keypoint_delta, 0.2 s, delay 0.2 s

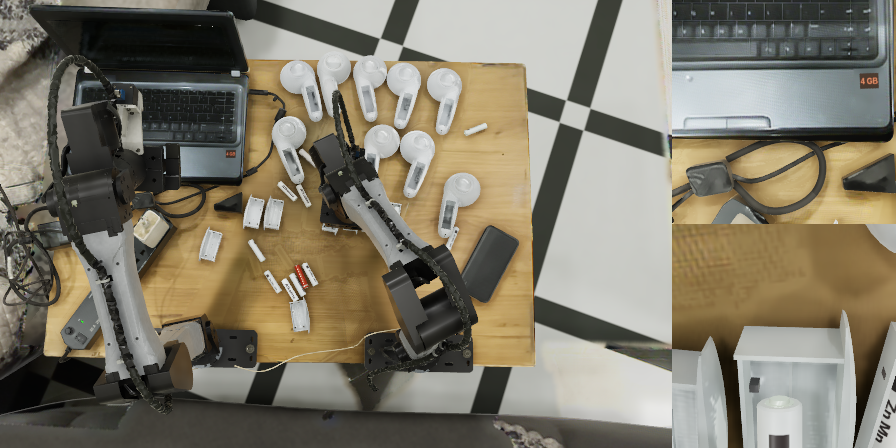R 22 1221 259, 0 100 -2, 99 0 -12, 10. L -292 957 300, -1 88 48, 100 2 -3, 93. Camera 1263, 0 98 20, 100 0 0

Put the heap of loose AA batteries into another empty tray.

R499509506507501503496501503 L500500500
